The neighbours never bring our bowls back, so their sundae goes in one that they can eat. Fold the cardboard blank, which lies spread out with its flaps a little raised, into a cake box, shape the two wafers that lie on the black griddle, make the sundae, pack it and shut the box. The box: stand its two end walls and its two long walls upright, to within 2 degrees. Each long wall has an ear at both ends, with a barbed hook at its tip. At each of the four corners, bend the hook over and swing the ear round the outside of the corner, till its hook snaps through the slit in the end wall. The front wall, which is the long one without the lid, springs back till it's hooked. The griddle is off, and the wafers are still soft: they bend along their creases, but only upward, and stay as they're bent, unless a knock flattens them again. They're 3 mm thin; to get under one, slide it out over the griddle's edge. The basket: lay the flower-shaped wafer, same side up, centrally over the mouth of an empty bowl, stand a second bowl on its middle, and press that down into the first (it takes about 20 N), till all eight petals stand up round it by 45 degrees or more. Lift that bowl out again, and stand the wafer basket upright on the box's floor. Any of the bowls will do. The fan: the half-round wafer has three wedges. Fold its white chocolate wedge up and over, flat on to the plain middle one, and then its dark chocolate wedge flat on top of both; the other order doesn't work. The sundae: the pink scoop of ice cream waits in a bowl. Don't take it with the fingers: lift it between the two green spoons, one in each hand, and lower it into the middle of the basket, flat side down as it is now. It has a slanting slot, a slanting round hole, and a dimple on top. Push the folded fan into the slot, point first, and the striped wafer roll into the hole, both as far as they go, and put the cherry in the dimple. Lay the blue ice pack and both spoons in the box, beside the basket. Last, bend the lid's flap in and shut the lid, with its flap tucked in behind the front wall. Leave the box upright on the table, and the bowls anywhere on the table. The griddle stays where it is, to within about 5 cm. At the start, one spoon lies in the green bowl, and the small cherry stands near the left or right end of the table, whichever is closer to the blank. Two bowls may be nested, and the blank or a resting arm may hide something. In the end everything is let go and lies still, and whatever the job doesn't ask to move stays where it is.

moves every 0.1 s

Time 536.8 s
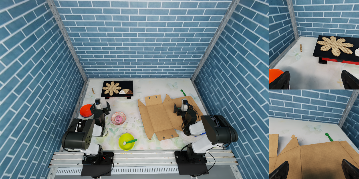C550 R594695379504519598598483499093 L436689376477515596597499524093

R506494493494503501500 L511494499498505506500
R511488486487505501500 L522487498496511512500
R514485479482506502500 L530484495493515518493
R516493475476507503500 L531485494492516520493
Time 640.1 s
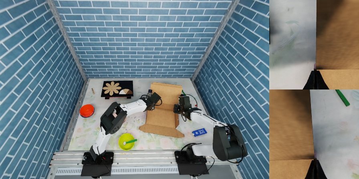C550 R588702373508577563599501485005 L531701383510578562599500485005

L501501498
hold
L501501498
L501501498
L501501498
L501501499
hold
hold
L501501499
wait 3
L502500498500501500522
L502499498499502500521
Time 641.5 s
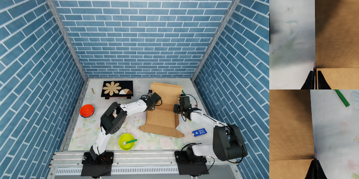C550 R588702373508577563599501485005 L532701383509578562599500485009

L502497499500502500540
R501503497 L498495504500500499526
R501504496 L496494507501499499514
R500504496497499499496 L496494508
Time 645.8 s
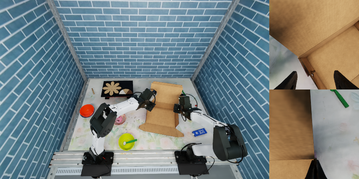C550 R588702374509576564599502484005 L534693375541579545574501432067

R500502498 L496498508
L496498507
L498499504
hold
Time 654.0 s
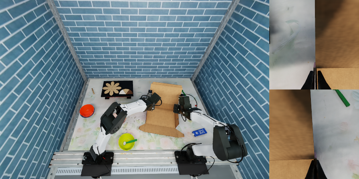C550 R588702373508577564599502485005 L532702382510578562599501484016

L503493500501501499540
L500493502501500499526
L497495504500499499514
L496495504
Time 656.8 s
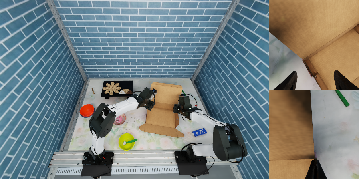C550 R588702373509577563599501485005 L534690376542578547574501433067

L497508504
L497508504
L496508504
L496508504
L497508504
L497508504
L497508504
L496508504
L497508504
L497508504
L497507504
L496508504
L497508504
L497508504
L497507504
L497507504
L497507504
L496507504
L497508504
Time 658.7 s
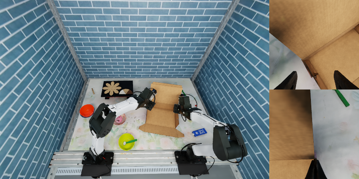C550 R588702373509577563599501485005 L534691376542578547574501433067

L497507504
L497506504
L497506504
L496506504
L496506504
L496506504
L496506504
L496506504
L497506504
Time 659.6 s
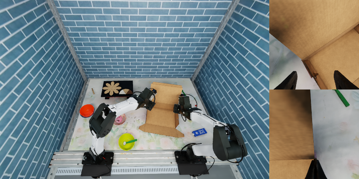C550 R588702373509577563599501485005 L534691376542577547574501433067

L496506504
L497505503
L498504502
L499504502
L499503502
L499504502
L499503501
L499503502
L498503502
L498503501
L499503501
L498504502
L498503502
L499503502
L498503501
L499503502
L498504502
L498503502
L498503502
L498503502
L499503501
L498503502
L498503501
L499503501
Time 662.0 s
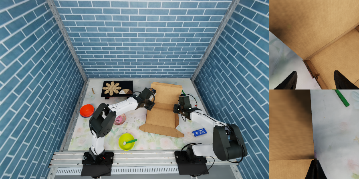C550 R588702373509577563599501485005 L533692377542577547574501433067

L499503501
L499502501
L499502501
L503491490499507503500
L507481478499514507500
L507481469497519511508
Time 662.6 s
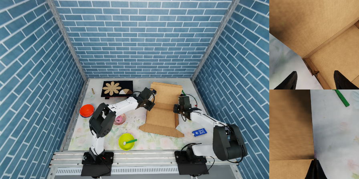C550 R588702373509577563599501485005 L533691375541580544570503429068

L507481464497521513508
L504491459495522516508
L499500457494522518505
L496502458493522518507
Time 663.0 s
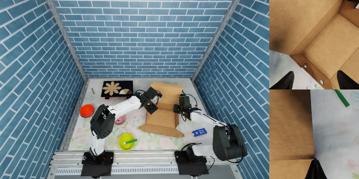C550 R588702373509577563599501485005 L536687364538586534553510416079

L495505459493522518500
L495506460492522518506
L495506459492523518500
L495507458492523517506
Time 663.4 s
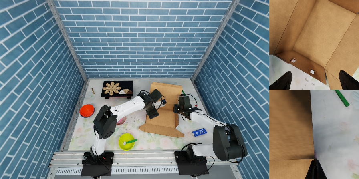C550 R588702373509577563599501485005 L537689354530593522532512406087

L494507458492523517500
L494509458492523517505
L494509459492523516500
L493511459492523516500
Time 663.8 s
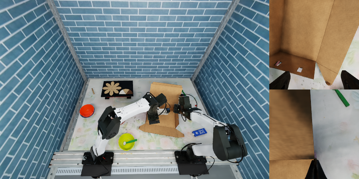C550 R588702373509577563599501485005 L537692343519597512508510401092

L492512459491523516500
L491517463491520515500
L489520468492516513500
L488520473492512511500
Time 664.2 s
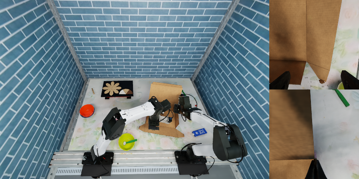C550 R588702373509577563599501485005 L536697334509600504488505401092

L488515480494508509500
L489516486495505507500
L490517490496503505500
L491517493497501504500
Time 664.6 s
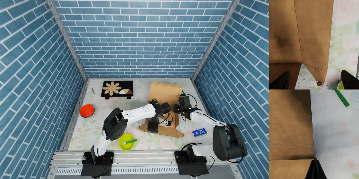C550 R588702373509577563599501485005 L535701331505600501483502401092

L494515495497500503500
L496512497
L497512497
L496513496
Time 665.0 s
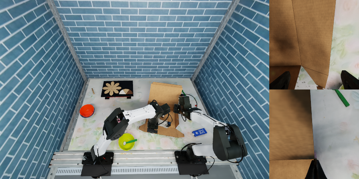C550 R588702373509577563599501485005 L535704331505600501483502401092

L495513495498500502500
L494510495498500502500
L494506495498500502500
L496501495
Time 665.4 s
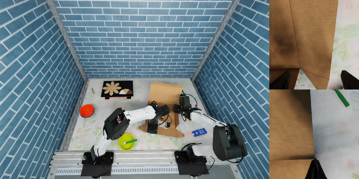C550 R588702373509577563599501485005 L535707331505600501483502401092

L496500495
L495501495498500502500
L494501495498500503500
L494501495498500503500
L494501494498500503500
L494501495498500503500
L494500495498500503500
L493501495498500503500
L493501495498500503500
L494500495498500503500
L494501495498500503500
L494501495498500503500
L493501495498500503500
L493500495498500503500
L493501495498500503500
L494500495498500503500
L494501495498500503500
L494501495498500503500
L493501495498500503500
L494501495498500503500
L494501495498500503500
L494501495498500503500
L492510495497500503500
L491520496497500503500
L491528497497499503500
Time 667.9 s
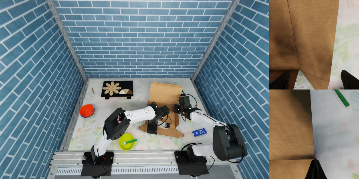C550 R588702373509577563599501485005 L534710331504600501483501401092

L493531499497499502500
L496531502
L496530504
L497520503
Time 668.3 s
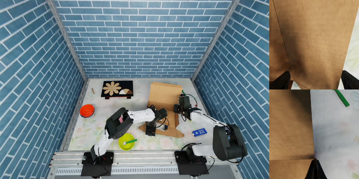C550 R588702373509577563599501485005 L533718331502600500484500401092

L498511501
L502498508499499499495
L504491515499499499495
L503484517499499499489
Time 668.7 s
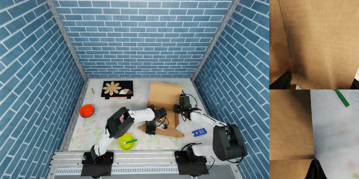C550 R589702373509577564599501485005 L534720334504600501484501401086

L501479515498499500492
L499476512498500501484
R499502498 L499475513499500501488
R499502498 L499476515499499501473
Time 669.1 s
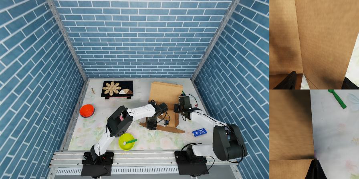C550 R589702374511576564599500483005 L535713338504600500484501401069

R498502498 L498479517499499501479
R497502498 L498486515497500502463
R497502498 L497493513495500503473
R498502498 L496498508494501504486
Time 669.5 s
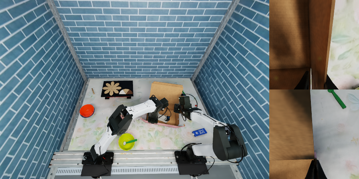C550 R590702374511576564599500483005 L537708343505600499484499401023

R498502498 L495500504494501504500
R498502498 L494500500495500503500
R497502498 L494499499497500502487
R497501499 L494499499498500502487
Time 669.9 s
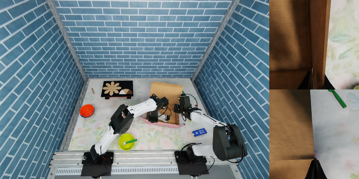C550 R589702374511576564599500483005 L537708343504600496482496402017

R498501499 L495499500498499502493
R498501499 L495499501
R498501499 L495499501
R498501499 L496499501
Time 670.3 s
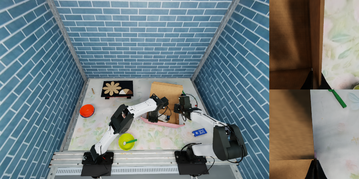C550 R589702374511576564599500483005 L537708343503600495482496402010

R498501499 L496499501499499501491
R498501499 L496499502499499501491
L495499501
R498499502 L495499500
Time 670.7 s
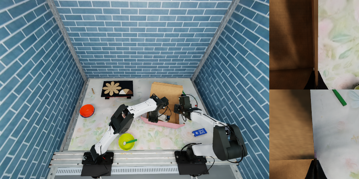C550 R590703373511577563599500483005 L537708343503600496481497402003

R498499502 L495499500
R497499502 L495499500
R498498502 L495499500
R498498502 L495499500
R497499502 L495499500
R497499502 L495499500
R498498502 L495499500
R498498502 L495499500
R497498502 L495499500
R498498502 L496499500
R498498502 L496499500
R498498502 L496499501
R498498502 L496500501
R498498502 L496500501
R499498502 L496500501
R499498502 L496500501
R499498502 L496500501
R499498502 L496500501
R499498502 L497500501
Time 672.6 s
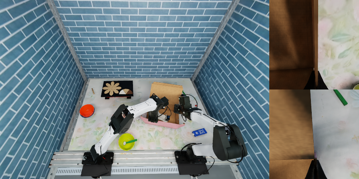C550 R589703373510577563599501483005 L537708343503600495482496402003

R499498502 L497500501
R499498502 L497501501
R500498502 L498501501
R500498502 L498501501
R500498502 L498501501
R500498502 L498501501
R500498502 L498501501
R500498502 L498501501
R500498502 L498501501
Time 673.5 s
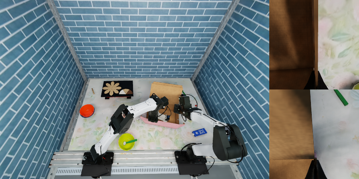C550 R589703373509577563599501484005 L536707343503600495482496402003

L498501500
L498502500
R500494501502499499526 L499501499
R500488502503499499526 L499501498
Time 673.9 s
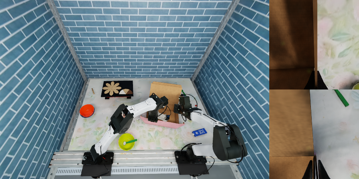C550 R588702373508577563599501486020 L536707344503600495483496402003

R501489501503500500519 L500502497
R503491500502502500500 L502503491
R504482496501504500500 L503504489
R504472493500505500500 L503504489
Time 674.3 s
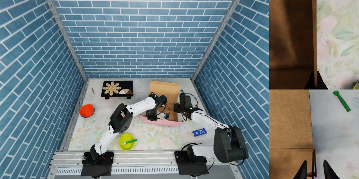C550 R587698374505575566599502490030 L535707346504600495485496401002

R504461486500505500500 L503504489
R504459478498506500500 L503504489
R506474475495506500500 L503504489
R507495471487512503509 L503504489
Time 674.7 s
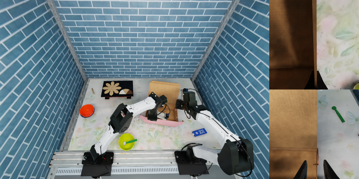C550 R585682373503570571600504492030 L535707346504600495485496401002

R508511469480518506509 L502504491
R506518465477522509514 L501503492
R506518464476525511510 L501501493
R507519461476527512515 L501501493
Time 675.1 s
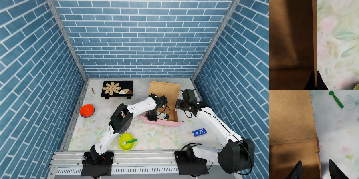C550 R584682367504580560598510480047 L535707346503600497485497401002

R507517460476528512510 L501501493
R506516459476528512514 L500501493
R506515458476528512510 L501501493
R506514458477528511515 L500501493
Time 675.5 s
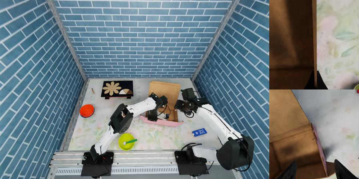C550 R584683359503590543589517457068 L535707346503600497485497401002

R507514458476529511510 L500501493
R507513458476529511514 L501501493
R508512459476529511510 L501501493
R508516460477527509513 L500501493
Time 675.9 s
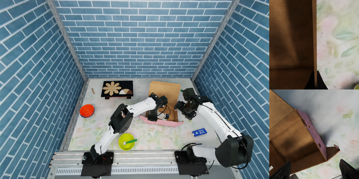C550 R584685352498596527575519437087 L535707346503600497485497401002

R507518463479523506508 L500501493
R507520466480519504500 L501501493
R508519470482516502500 L501501493
R509521474485513500500 L501501493
